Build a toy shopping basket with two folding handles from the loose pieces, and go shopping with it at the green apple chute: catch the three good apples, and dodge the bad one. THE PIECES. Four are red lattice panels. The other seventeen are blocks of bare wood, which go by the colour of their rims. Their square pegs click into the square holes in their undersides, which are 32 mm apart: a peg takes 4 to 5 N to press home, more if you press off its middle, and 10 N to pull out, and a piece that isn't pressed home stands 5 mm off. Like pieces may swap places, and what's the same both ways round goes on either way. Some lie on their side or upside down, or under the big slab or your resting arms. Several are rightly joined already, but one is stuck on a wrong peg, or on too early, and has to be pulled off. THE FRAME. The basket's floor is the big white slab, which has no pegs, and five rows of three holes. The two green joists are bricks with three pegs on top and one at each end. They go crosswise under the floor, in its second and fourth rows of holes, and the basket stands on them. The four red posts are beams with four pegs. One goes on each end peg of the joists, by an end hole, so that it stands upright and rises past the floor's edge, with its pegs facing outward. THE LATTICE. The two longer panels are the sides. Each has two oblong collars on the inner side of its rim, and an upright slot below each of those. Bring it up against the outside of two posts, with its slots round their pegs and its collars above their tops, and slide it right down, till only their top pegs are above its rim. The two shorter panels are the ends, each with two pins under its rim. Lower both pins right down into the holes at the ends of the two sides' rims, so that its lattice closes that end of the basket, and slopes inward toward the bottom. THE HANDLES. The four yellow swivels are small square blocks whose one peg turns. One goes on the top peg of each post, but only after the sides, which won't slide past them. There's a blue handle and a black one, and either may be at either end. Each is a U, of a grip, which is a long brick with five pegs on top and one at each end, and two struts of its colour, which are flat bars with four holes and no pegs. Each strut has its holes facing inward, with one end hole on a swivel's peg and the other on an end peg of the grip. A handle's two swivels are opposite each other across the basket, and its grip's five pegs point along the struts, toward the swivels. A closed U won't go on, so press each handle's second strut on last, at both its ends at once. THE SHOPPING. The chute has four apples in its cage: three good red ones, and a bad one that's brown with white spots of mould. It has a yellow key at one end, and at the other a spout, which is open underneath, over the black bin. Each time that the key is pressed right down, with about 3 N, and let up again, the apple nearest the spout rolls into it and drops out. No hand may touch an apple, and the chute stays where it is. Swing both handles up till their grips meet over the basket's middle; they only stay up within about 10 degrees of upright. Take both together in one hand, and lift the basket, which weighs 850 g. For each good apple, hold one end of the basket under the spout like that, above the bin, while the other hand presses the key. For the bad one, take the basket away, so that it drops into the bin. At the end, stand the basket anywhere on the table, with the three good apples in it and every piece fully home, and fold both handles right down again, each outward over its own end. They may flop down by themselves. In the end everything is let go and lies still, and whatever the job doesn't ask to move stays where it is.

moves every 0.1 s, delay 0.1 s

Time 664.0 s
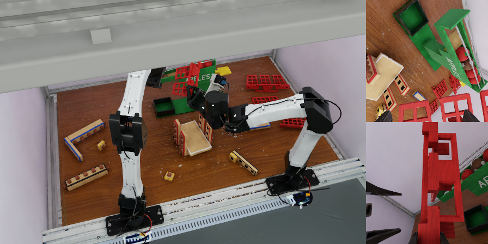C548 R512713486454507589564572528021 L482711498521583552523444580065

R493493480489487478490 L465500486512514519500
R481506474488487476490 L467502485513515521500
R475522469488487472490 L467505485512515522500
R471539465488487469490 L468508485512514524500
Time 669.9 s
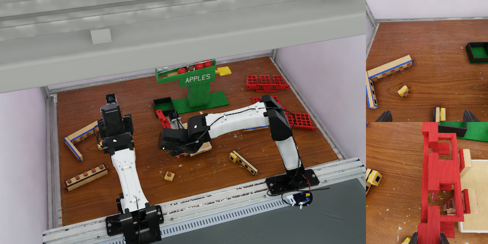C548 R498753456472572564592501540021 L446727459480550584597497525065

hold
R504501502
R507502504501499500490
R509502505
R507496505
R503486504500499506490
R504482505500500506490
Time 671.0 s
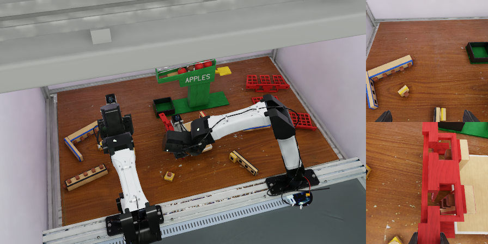C548 R502758457473573563591497542021 L446727459480550584597497525065

R503485505501501504490
R503484505501501504490
R503484505502501504490
R504484505502502504490
R504484505502502504490
R504484505502502504490
R504484505502502504490
R504484505502502504490
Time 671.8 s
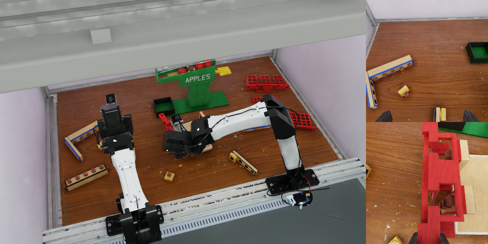C548 R502758457473573563591498542021 L446727459480550584597497525065

R503485505501502504490
R502488504502501503490
R501494502
hold
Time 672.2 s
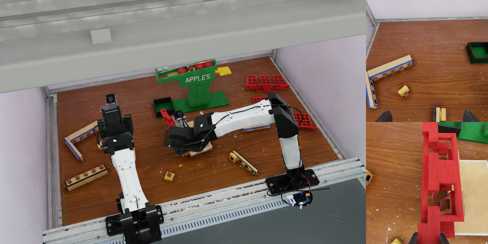C548 R503754459471571564591500541021 L446727459480550584597497525065

R499501498
R498500498
R498500498
R498500498
R498500498
R498500498
R498500499
R498500499
R498501499
R498501499
R500500498500499501490
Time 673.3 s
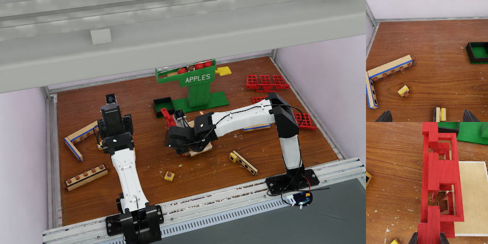C548 R503754459472571565591499541021 L446727459480551584597497525065

R502500496500498501490
R501499496
R499497497
R498498497
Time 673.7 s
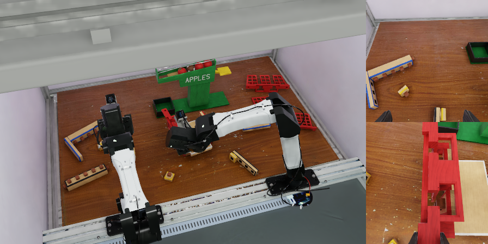C548 R504754459472571565591500541021 L446727459480551584597497525065

R498498497
R498498497
R498498497
R498498497
R498498497
R498498497
R498499497
R498500497
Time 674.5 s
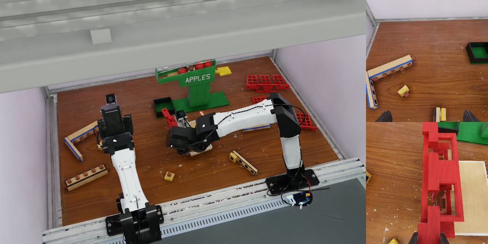C548 R504754459471571564591500541021 L446727459480551584597497525065

R499500498
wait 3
R501501501
R503502502
R506503503
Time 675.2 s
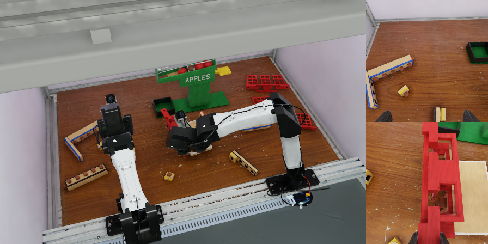C548 R504754458470571564591500542021 L446727459480551584597497525065

R507502504
R505501503
R504501504
R504502504
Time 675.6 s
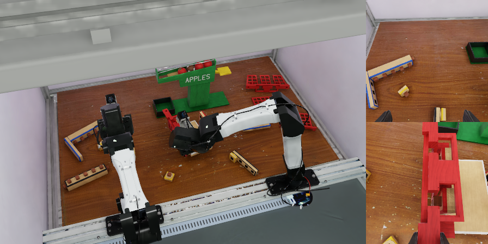C548 R506754458470570564590500543021 L446727459480551584597497525065

R504503504
R503503503
R502503503
R502502503
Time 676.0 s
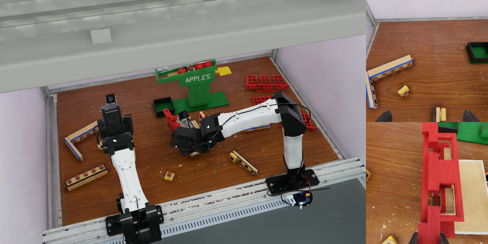C548 R507754459469570564590501543021 L446727459480551584597497525065

R502502502
R502502502
R502502502
R502502502
R502502502
R502502502
R502502502
R501502501
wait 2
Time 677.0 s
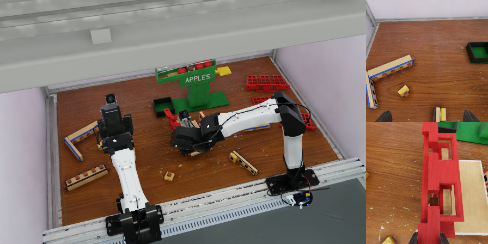C548 R507754459470570564591500542021 L446727459480551584597497525065

hold
R500504499
R500506499
R500509499
R499511500
R500511500
R499512500
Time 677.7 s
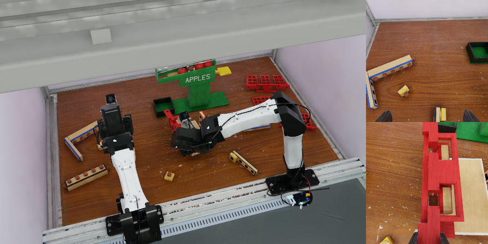C548 R507756459470570564591500542021 L446727459480551584597497525065

R499512500
R499512500
R499512500
R499513500
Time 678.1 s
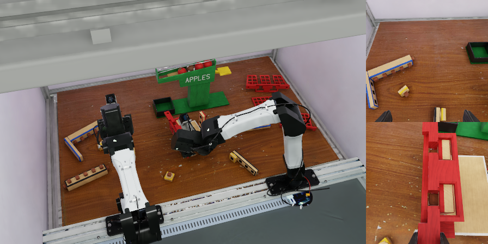C548 R508758459469570564590501543021 L446727459480551584597497525065

R499514500
R499515500
R499516501
R499516501
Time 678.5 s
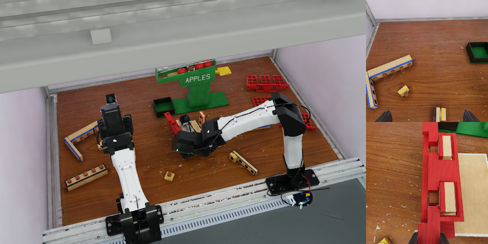C548 R508760459469570564590502543021 L446727459480551584597497525065

R499517500
R499518501
R500519501
R500521501
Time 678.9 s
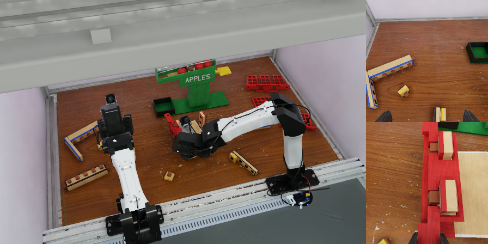C548 R508762459468570564590503543021 L446727459480551584597497525065

R500522501499499497490
R500519501499499497490
R500517501499500497490
R499514501500500497490
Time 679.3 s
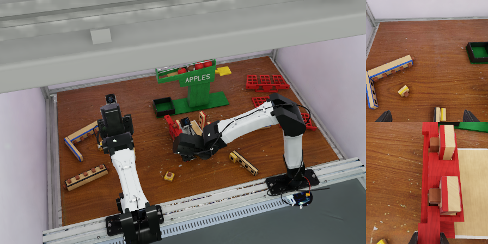C548 R508764459467570563590503543021 L446727459480551584597497525065

R500514500500500497490
R500514500500500497490
R500514500500500497490
R500513500500500496490
R500513501500500496490
R500511501
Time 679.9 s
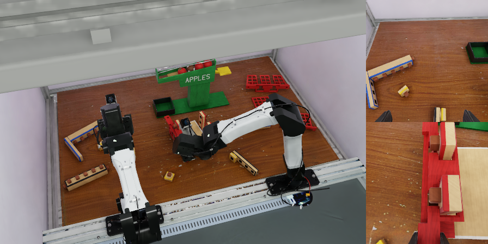C548 R508765459468570563590503543021 L446727459480551584597497525065

R500507500
R500507500
R499507500
R500506501
R500506500
R500507500
R500506500
R500507500
R500506500
R500506500
R500506500
R500507500
R499506500
R500506500
R500505500
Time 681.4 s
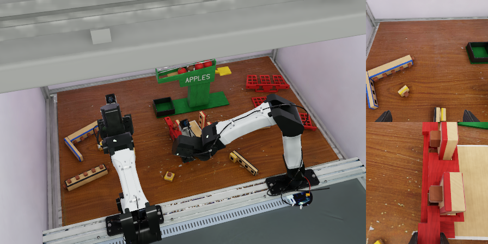C548 R508767459468571563590502543021 L446727459480551584597497525065

R499504500
R499504500
R499502501
R500500501500500500490
R500500501500500500516
R500500501500500500516
R500500500500500500514
hold
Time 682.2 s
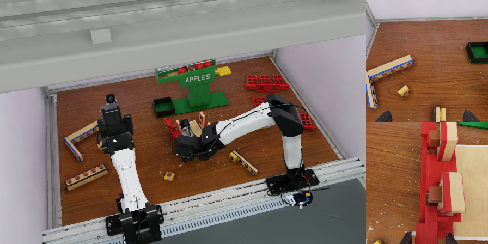C548 R508767460469571563590501543035 L446727459480551584597497525065

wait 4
R502494494
R505487488
R512474480
R515460473500502502500
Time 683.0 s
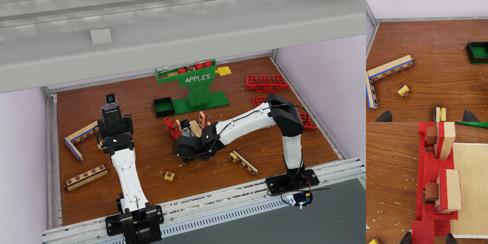C548 R509767459471572563590499543035 L446727459480551584597497525065

R523446489502509506526
R532440509504517508526
R537451529506519504514
R535462539506518500500
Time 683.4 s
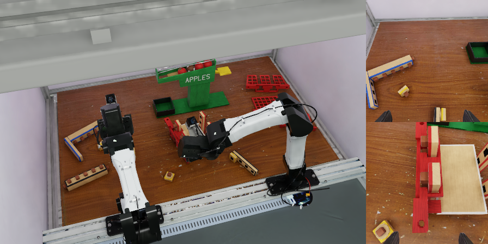C548 R515754454471570565592502538061 L446727459480551584597497525065

R531471542506516498500
R527475541505514496500
R525475540505512496500
R523474540505511496500
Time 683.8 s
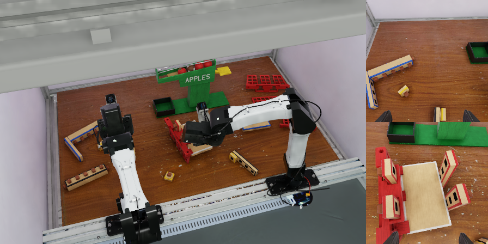C548 R524748467486568571597497523061 L446727459480551584597497525065

R524477540504509495500
R524479540503508494500
R524480540503507493500
R523481539502506492500
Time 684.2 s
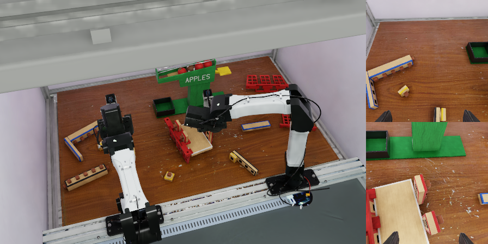C548 R531745480499568573599490511061 L446727459480551584597497525065

R523483538501505492500
R524485538500505491500
R525489537499505491500
R525491536497504491500
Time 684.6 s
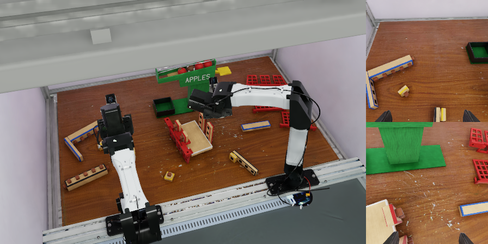C548 R540742493511568573599483502061 L446727459480551584597497525065

R524495535496504491500
R524498534495503491500
R523502533493502491500
R523504532492502492500
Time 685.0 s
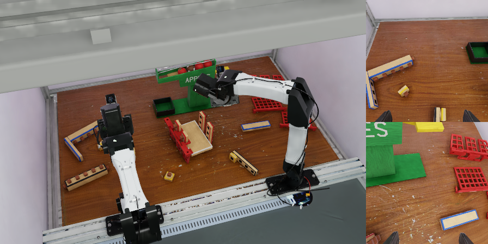C548 R549740505522568570597475494061 L446727459480551584597497525065

R522504532492502493500
R522504531492502494500
R523505531492501495500
R524507531491501496500
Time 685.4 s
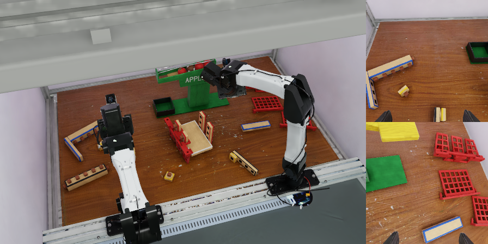C548 R559741516531570564594467491061 L446727459480551584597497525065

R524507531492501498500
R522507531492500499500
R521508531493500500500
R521508532493499501500
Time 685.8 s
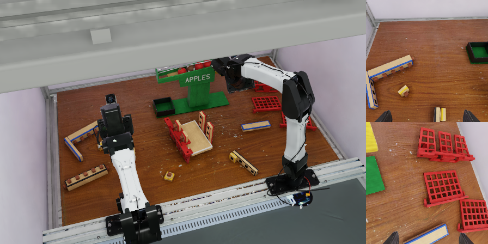C548 R571744526538574556591461489061 L446727459480551584597497525065

R522509532493499502500
R522510532493499503500
R522511532494498504500
R521511532495498504500
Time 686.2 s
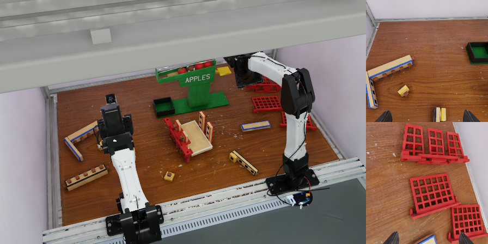C548 R582747535541578548591460489061 L446727459480551584597497525065

R521512532496497505500
R521512534496497506500
R521513534497497507500
R520514536498497509500
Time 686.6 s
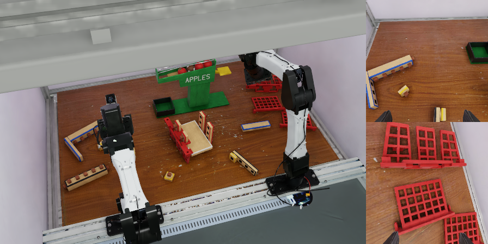C548 R593751543540581543591461490061 L446727459480551584597497525065

R519515536499496510500
R518516537500495510500
R515517539502494512500
R513518541504494513500
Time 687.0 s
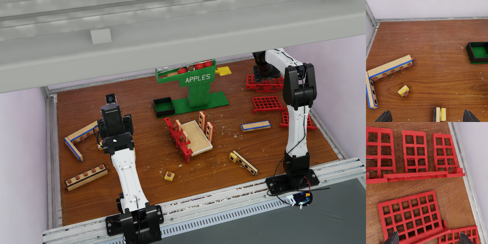C548 R603757551535585539594466490061 L446727459480551584597497525065

R511518542505494514500
R505518543507493516500
R498516542509493516500
R493513539509493516500
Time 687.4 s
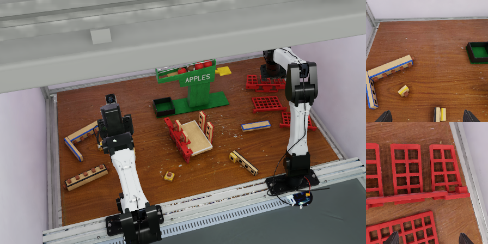C548 R611765560525588540597477492061 L446727459480551584597497525065

R490508534509493513500
R488505531508494512500
R487502527508494511500
R488501526508495510500
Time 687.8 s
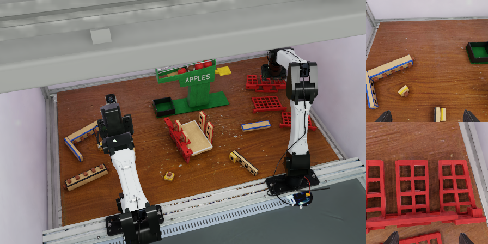C548 R611769567514589544599487494061 L446727459480551584597497525065

R489502523507496509500
R491501520506497508500
R490501519506497507500
R490500519506497507500
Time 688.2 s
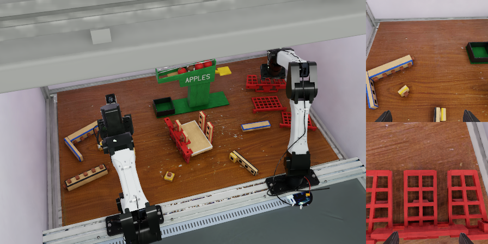C548 R609771570508588547600493496061 L446727459480551584597497525065

R490500519506497508500
R491500518505497507500
R493499516505498506500
R494497514505498505500
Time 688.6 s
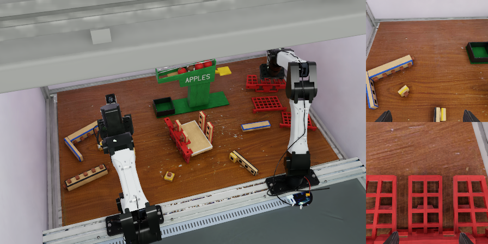C548 R608773572504587549600497498061 L446727459480551584597497525065

R494496513505498504500
R495496512504499504500
R495497511503499503500
R495497510503499503500
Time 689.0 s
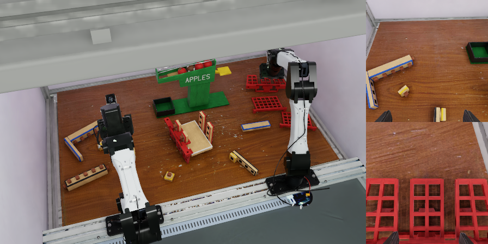C548 R608772572503587550600498498061 L446727459480551584597497525065

R495497510503499503500
R495498509503499503500
R495498509503499504500
R495498509503499504500
R495498509503499503500
R496498509503499503500
R496498509503499503500
R495498509503499503500
R495498509503499503500
R495498509503499503500
R495498509503499504500
R495498509503499504500
R496498509503499503500
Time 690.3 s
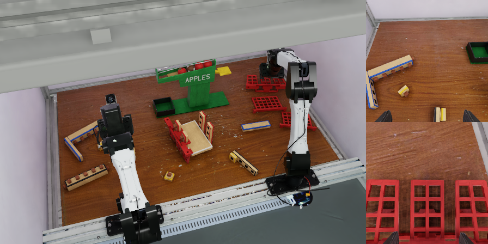C548 R607772573503586550600498498061 L446727459480551584597497525065

R497499508503499503500
R497499508502499502500
R497499508502499502500
R498499507
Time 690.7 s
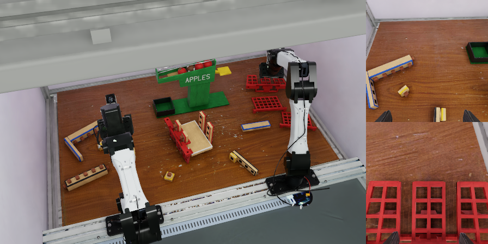C548 R607772573502586551600499498061 L446727459480551584597497525065

R498499507
R498499507
R499502510
R500504513501499502500
R500510516
R500513517
R499512512
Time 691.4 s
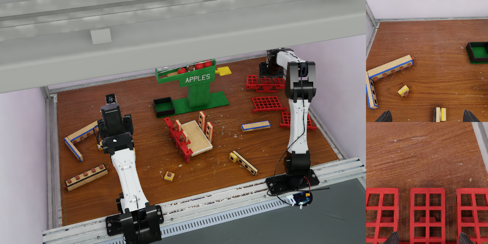C548 R608774576502586551600499498061 L446727459480551584597497525065

R498510512
R497507513502498502500
R497505515503498502500
R498503513503498502500
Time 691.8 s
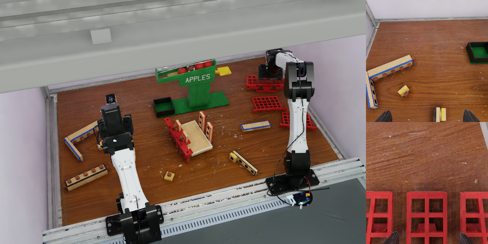C548 R608778577502587549600499498061 L446727459480551584597497525065

R498504511502498502500
R498504512502499502500
R498504512503499502500
R498505511502499502500
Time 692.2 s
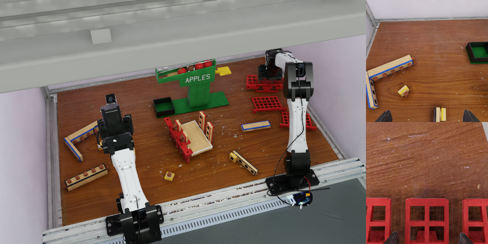C548 R608780579501587549600499499061 L446727459480551584597497525065

R498505510502499502500
R498504509502499502500
R498502508502499502500
R498500508502499502500
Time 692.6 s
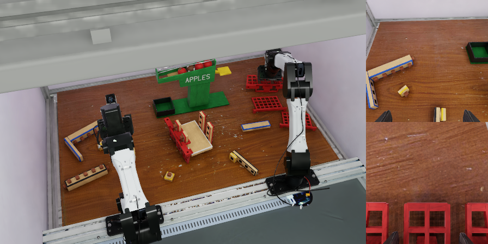C548 R608781580501587549600499499061 L446727459480551584597497525065

R498499508503499502500
R498499508502499502500
R498499507502499502500
R498500507502499502500
R498500506
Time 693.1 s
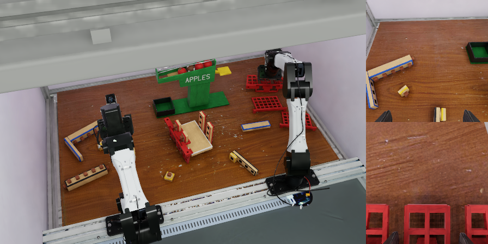C548 R608781580501587550600499499061 L446727459480551584597497525065

R498500506
R498500506
R498500506
R498500506
R498500506
R498500505
R499499503
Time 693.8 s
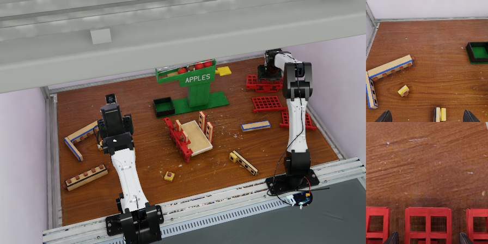C548 R608781581500586550600501499061 L446727459480551584597497525065

R499499502
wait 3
R500502502
R500504503
R500506504
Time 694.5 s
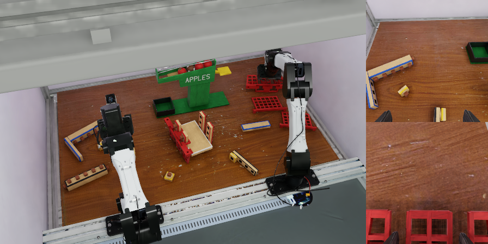C548 R607781582499586551600501499061 L446727459480551584597497525065

R500506504
R500504502
hold
hold
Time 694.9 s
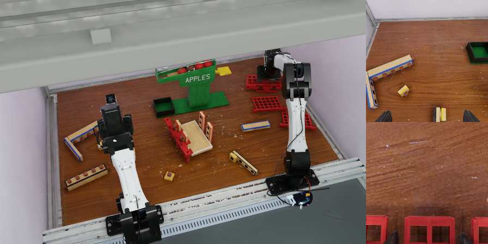C548 R607783583499586551600501499061 L446727459480551584597497525065

hold
R500499500500500500460
R500499499500500500460
R500500499500500500460
